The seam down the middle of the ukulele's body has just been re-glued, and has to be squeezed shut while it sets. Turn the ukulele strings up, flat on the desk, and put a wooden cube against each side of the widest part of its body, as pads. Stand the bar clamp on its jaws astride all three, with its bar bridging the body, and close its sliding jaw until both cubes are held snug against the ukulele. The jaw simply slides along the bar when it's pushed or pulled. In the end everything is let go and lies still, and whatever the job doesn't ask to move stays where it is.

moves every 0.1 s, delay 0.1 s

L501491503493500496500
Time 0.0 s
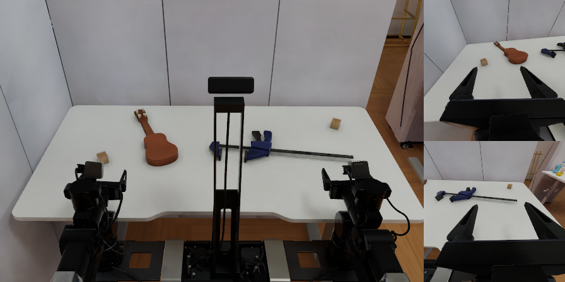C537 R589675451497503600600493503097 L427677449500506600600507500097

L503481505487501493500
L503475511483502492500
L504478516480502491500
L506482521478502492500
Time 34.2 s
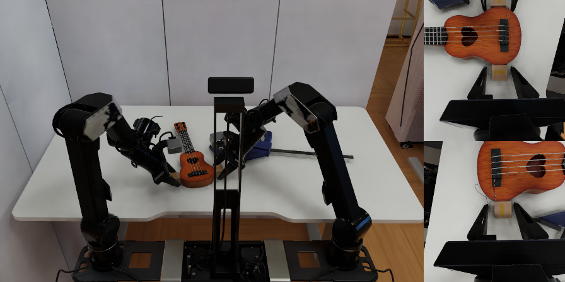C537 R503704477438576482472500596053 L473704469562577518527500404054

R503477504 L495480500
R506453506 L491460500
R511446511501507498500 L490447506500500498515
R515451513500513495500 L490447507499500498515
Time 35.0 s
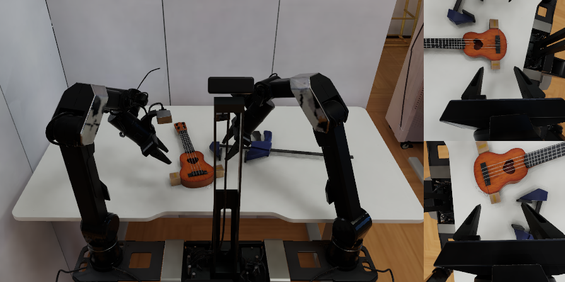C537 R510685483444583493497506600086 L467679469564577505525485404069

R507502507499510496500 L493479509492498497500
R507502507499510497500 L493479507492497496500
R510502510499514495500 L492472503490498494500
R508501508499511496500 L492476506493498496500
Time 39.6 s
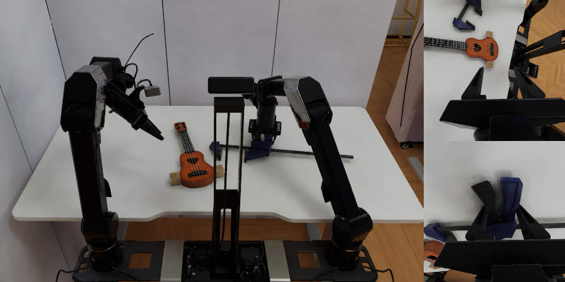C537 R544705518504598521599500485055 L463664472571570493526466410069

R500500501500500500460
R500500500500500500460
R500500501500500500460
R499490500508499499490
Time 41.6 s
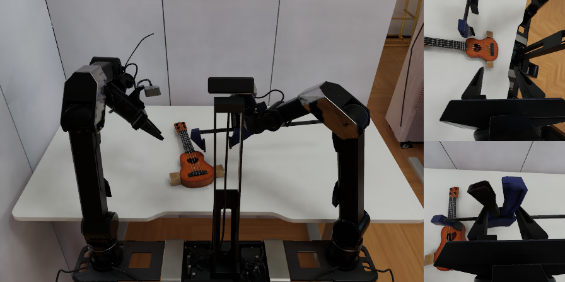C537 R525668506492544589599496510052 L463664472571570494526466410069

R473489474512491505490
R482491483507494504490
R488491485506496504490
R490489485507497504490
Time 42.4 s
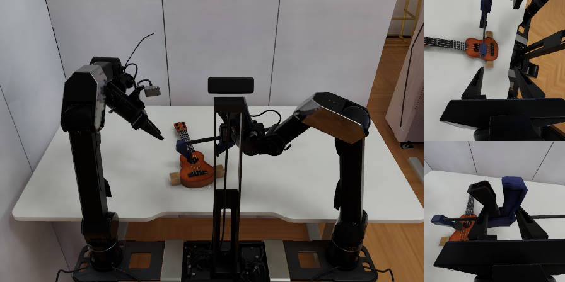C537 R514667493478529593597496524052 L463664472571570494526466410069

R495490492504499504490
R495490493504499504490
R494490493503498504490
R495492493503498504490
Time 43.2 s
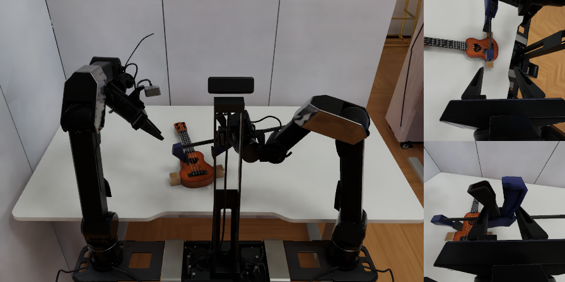C537 R512666488474525593596497528052 L463664472571570494526466410069

R499492500501500503490
R499491500502500504490
R499492500502500504490
R500495500
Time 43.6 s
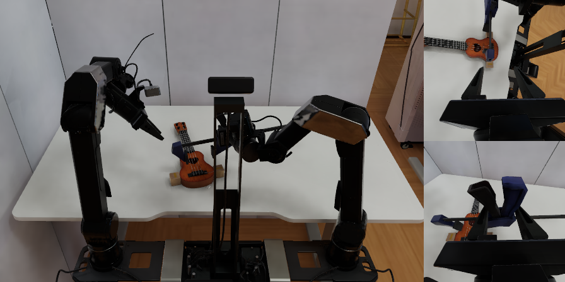C537 R512665488474523594596498527052 L463664472571570494526466410069

hold
hold
hold
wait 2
L504507502508501502491
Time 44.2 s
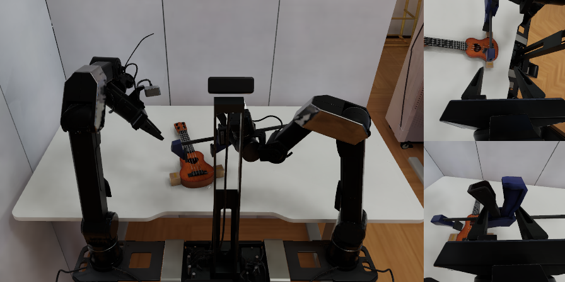C537 R512664488473523594596499528052 L463664472571570494526466410069

L508515504515502505491
L511515502519502506494
L513510501521502504500
L518512501519502502500
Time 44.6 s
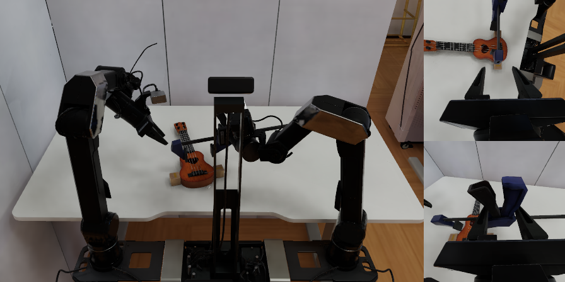C537 R512664488473522594596499528052 L466670475566575506527484405061

L522516501516501501500
L521517500509501500500
L518516499503502500500
L510510499500501500460
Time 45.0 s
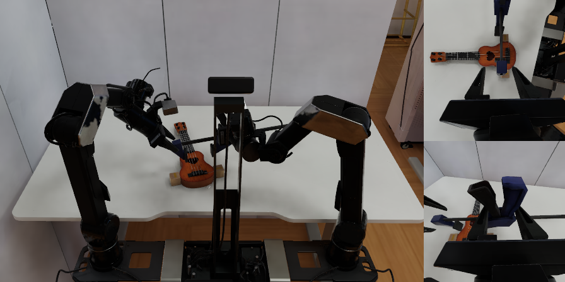C537 R512664488473522594596499528052 L473676477565574519527501404061

L504505499500501500460
L501503499500500500460
L500501500500500500471
L499501500500500501480
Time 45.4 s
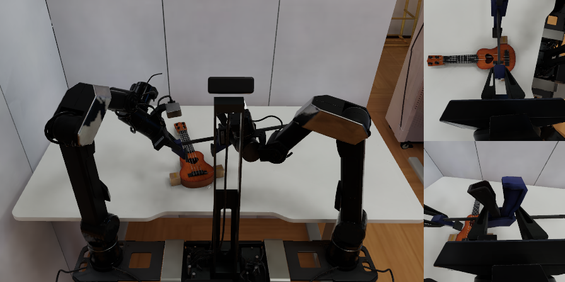C537 R512664489474522594596499527052 L475678477566573518526500403021

L499501500500500501480
L500501500500500501479
R514501502500504499490 L488505495499498503490
R528503504500507499490 L477509489499497505490
R532505501500506499490 L471510484498497505490
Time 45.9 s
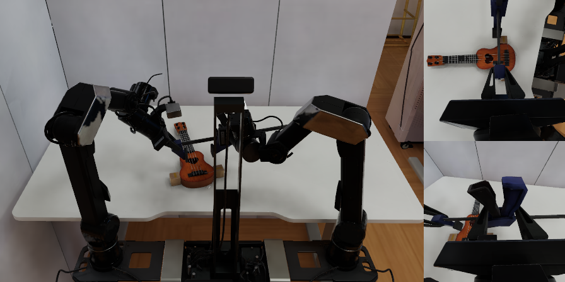C537 R513665488474523594596500527052 L475678476566573518525501403022

R533504501501505499490 L470509482498496504490
R531504501501505499490 L472507483498496503490
R531504501501505500490 L473506482498496503490
R530504501501505500490 L474506483497496503490
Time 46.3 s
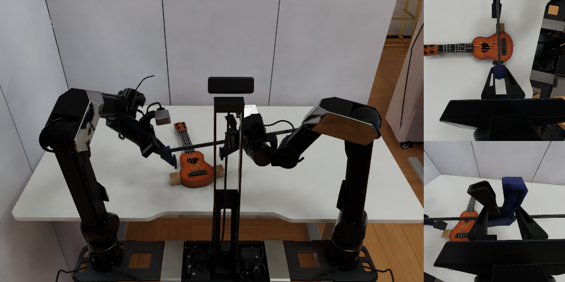C537 R520667487473523594596500527052 L466680471564575518526502403021

R528504502500505500490 L477506484497496503490
R524504503500505499490 L481505488498497503490
R520504504501506499490 L486507492498497503490
R518506505501506499490 L489509496498497503490
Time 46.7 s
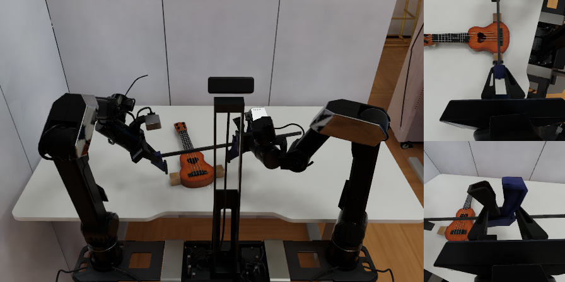C537 R525668486472523593596501528052 L461681466563575518527501404021

R512505504500504499490 L493507497498498502490
R507503503500503499490 L496505498499498501490
R504502502500502500490 L498503499499499500490
R502503501500501500490 L499502499
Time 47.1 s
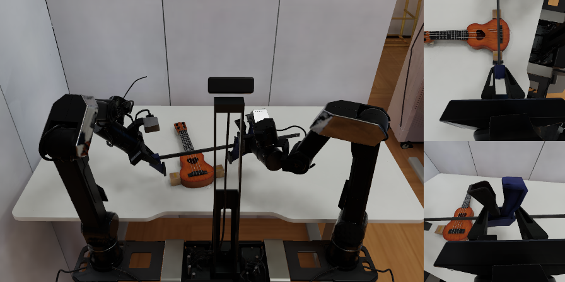C537 R526669486472523593596501528052 L460683465563576518527501404021

R499502500500500501490 L500501499499499499490
R498502499 L501500500
R499502500
hold
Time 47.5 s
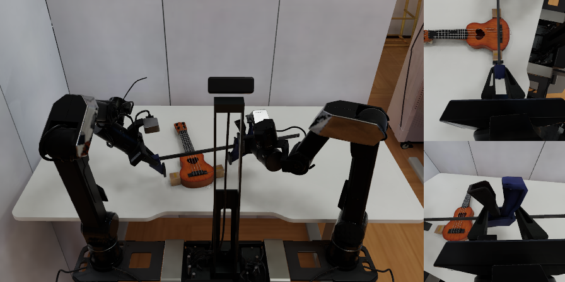C537 R526670486472523593596501529052 L460683465563576518527501404021

hold
hold
R500504501499500500490 L501501499
R500507501 L501504499
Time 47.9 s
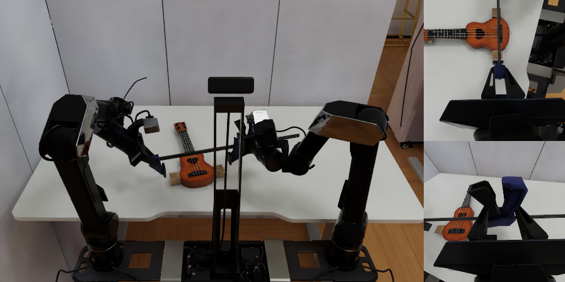C537 R526670486472523593596501529052 L460683465563576518528500404021

R500508501 L501505500
R500509501499499500490 L501505501499500499490
R500509501 L501505501
R501510501498500500490 L501505501
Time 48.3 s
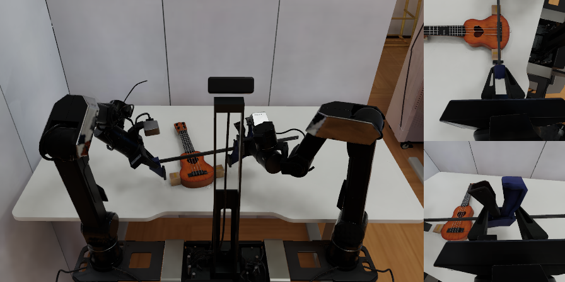C537 R526672486471523593596502529052 L460686465563576517528498404021

R501511501 L501505501
R501510501 L501505501500500499490
R501508501 L501503501
R501509501 L501504501
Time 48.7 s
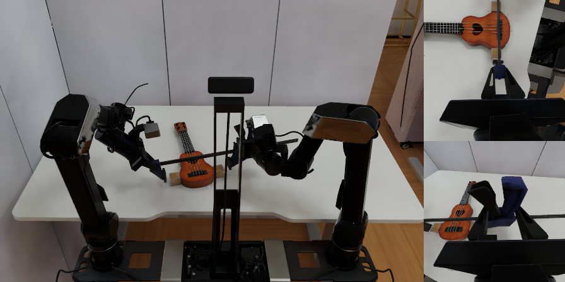C537 R526675486471524593596502529052 L460688464563576517529497404021

R500510500 L501505501
R500511500 L501507501
R500511500 L501507501
R501511500 L501507501
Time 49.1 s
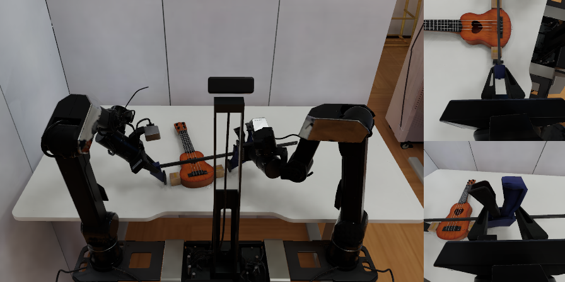C537 R526678486471524593596503529052 L460690464563576517529497404021

R500511500 L501507501
R500510500 L501506501
R500510500 L501506501
R501511500 L501506501
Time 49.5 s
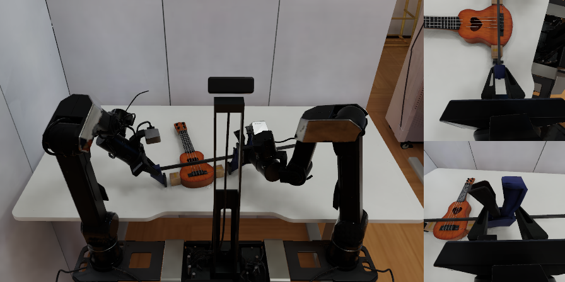C537 R526680486471524593596503529052 L460693465563576517529498404022

R500512499 L501509500
R500500500500500500490 L500500500500500500490
R500500500500500500490 L500500500500500500490
hold
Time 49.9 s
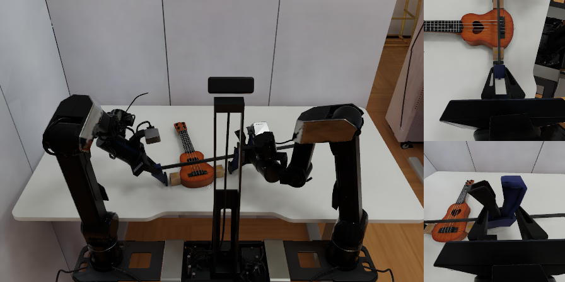C537 R526680487472522593596504528052 L460693466565574519529499404022

hold
R490508495498496499490 L504500500500501499490
R483513491497494498490 L507500501
R481513490497493498490 L507500501
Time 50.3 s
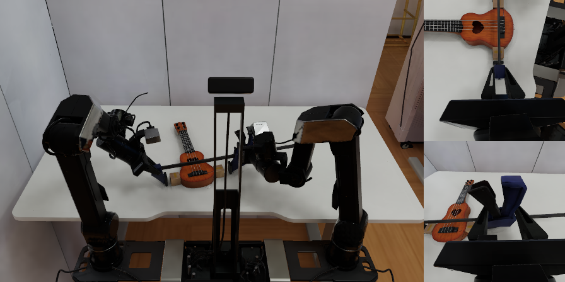C537 R526680487472522594596505528052 L460693466564574519529499404022

R479516488496491498490 L508499501501502498490
R478518486496490497490 L508499500501503498490
R476520485495489497490 L508499501501503498490
R476521484495489496490 L508499501501503498490
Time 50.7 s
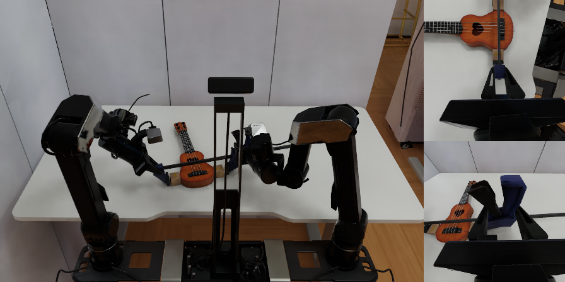C537 R524680486471520594596506528052 L462693466565574519529498404022

R479520485495489496490 L507499501501503498490
R479522484494488495490 L506499501501503498490
R478523483494487495490 L506499501501503498490
R477525481493487495490 L507499501501503498490
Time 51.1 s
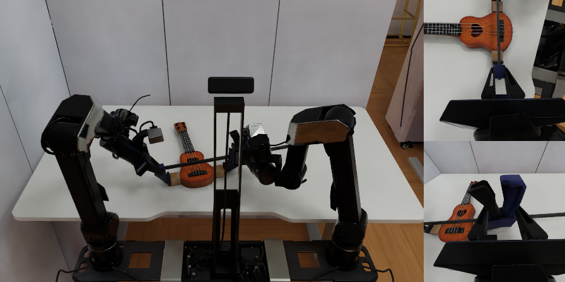C537 R522680486471520594596507528052 L463693466565574518529498404021

R476526480493486494490 L507499501502503498490
R477526480493486494490 L507499501502503498490
R477526481493486494490 L507498502502503498490
R477526481493486494490 L507498502502503498490
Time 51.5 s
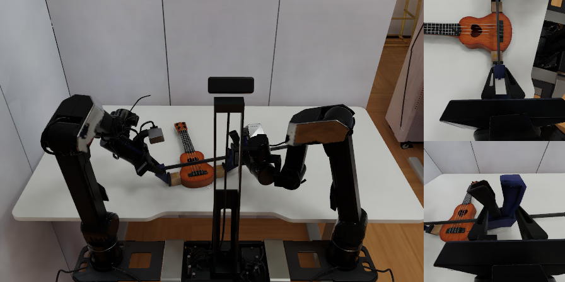C537 R522680486471520594596507529052 L463693465565574518529497404021

R477526481493486494490 L506498502502503498490
R477526481493486494490 L506498502502503498490
R477526481493486494490 L507498502502503498490
R477526481493486494490 L506498501502503498490
R477526481493486494490 L506499501502503498490
R477526481493486494490 L506498501502503498490
R477526481493486494490 L507498502502503498490
R484522486495491495490 L504500502501502499490
R491517492496495495490 L501502502501501501490
R498509497497499495490 L498503502501501502490
R506501501498502495490 L496504501500500503490
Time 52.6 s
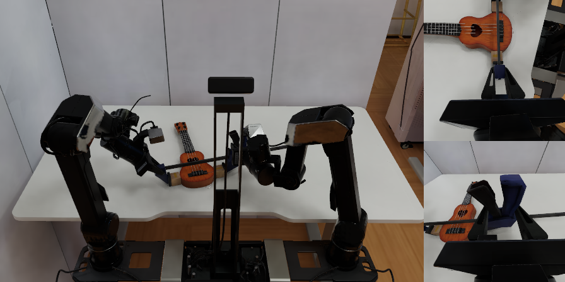C537 R522680486471520594596507528052 L463693465565574518529497404021

R505502500498501496538 L496504501500500502540
R503503500499501496539 L497504501501500502540
R502505499499500496533 L499503501501500501532
R502507499499500496513 L500500500501501500513
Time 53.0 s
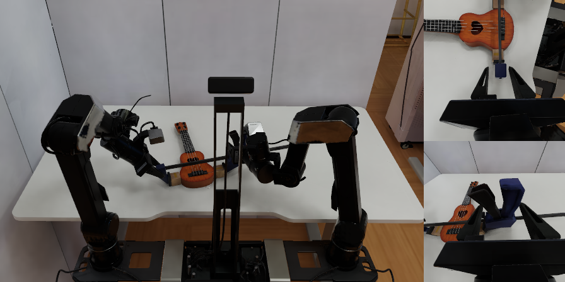C537 R522679486472521594596507527082 L462693466564575518530498405052

R502508499499500496500
R502508499499500495500
R502507499499499496500
R501505499
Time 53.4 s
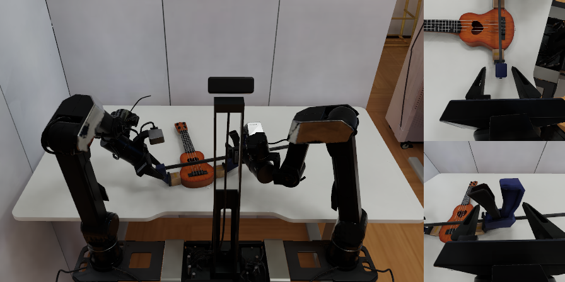C537 R522680486473521594596505527089 L462694466563575518529499404059

R507489482 L497477502
R511474465 L494455505
R515454465 L493439505
R517446475501498503500 L492436498503499500500
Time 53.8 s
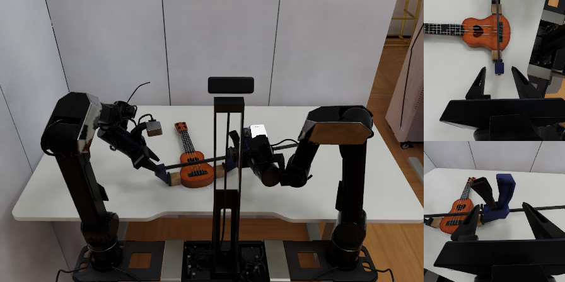C537 R526676478474524594596501527089 L461684466563576515529496404059

R512462488501500503500 L495459496
R503482495501500503500 L498482500504500499500
L500497500
hold
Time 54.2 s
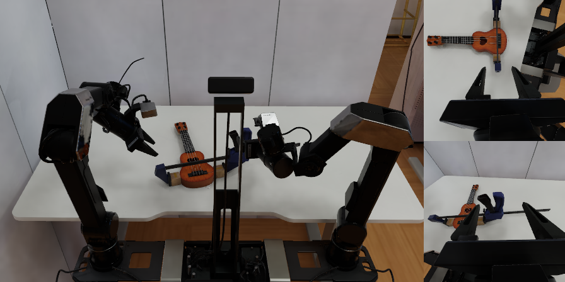C537 R529664474473522594596504527089 L459671465563575518529499404059

hold
hold
hold
hold
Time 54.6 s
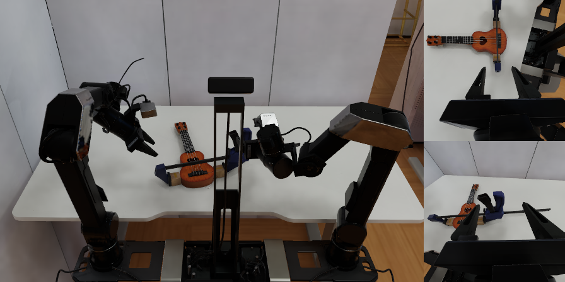C537 R529665474473522594596503527089 L459671465563575518529499404059

hold
hold
hold
hold
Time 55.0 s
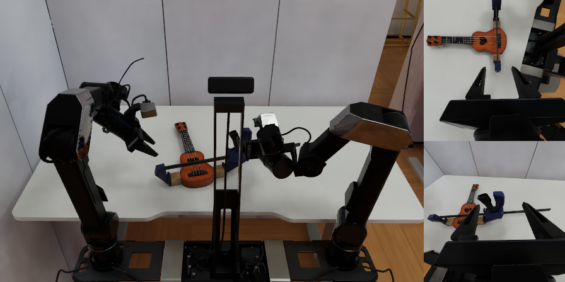C537 R529665474473522594596503527089 L459671465563575518529499404059

hold
hold
hold
hold
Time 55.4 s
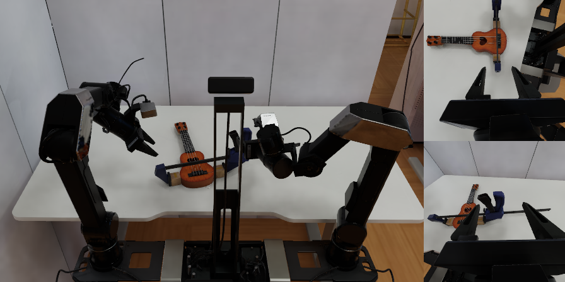C537 R529665474473522594596503527089 L459671465563575518529499404059

done
